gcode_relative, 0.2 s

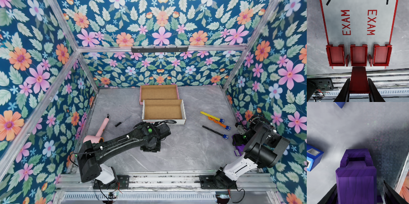R 221 -508 21, 2 0 -100, 5 -100 0, 69. L 148 76 143, 8 0 -100, -8 -100 0, 27. Camera -107 50 910, 61 1 -79, 0 -100 -2

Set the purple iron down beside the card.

T1 G91 G1 X0.0 Y0.6 Z0.0 A0.0 B0.0 C0.0 S69.6
T2 G91 G1 X-3.0 Y-2.8 Z-19.9 A-0.3 B-0.4 C-0.3 S0.0
